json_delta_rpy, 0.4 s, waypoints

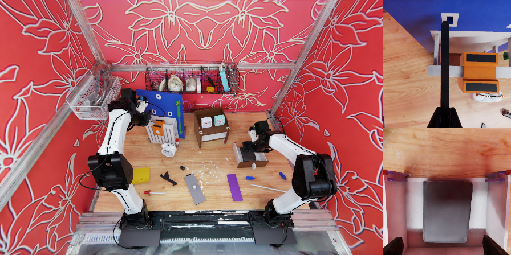R 344 -285 90, 34 2 -94, 5 -100 0, 86. L 417 316 261, 49 -8 -87, -18 -98 -1, 8. Camera -153 63 862, 66 0 -75, -1 -100 -1

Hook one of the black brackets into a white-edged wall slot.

{"right": {"position": {"x": 0.8, "y": -0.6, "z": -0.2}, "rotation": {"roll": -0.2, "pitch": -0.3, "yaw": 0.0}}, "left": {"position": {"x": 14.3, "y": -5.2, "z": -22.3}, "rotation": {"roll": -0.4, "pitch": 2.2, "yaw": -1.1}, "grip": 0.00}}
